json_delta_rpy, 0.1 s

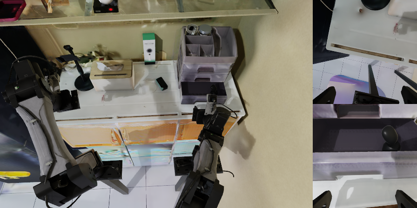R 247 -286 26, 88 -9 -46, -9 -100 1, 91. L 186 297 202, 40 8 -91, 21 -98 0, 92. Camera -178 -23 779, 52 -3 -85, -6 -100 0

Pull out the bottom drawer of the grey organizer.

{"right": {"position": {"x": 0.5, "y": 0.4, "z": 0.1}, "rotation": {"roll": 0.0, "pitch": 0.0, "yaw": -0.2}, "grip": 1.00}}
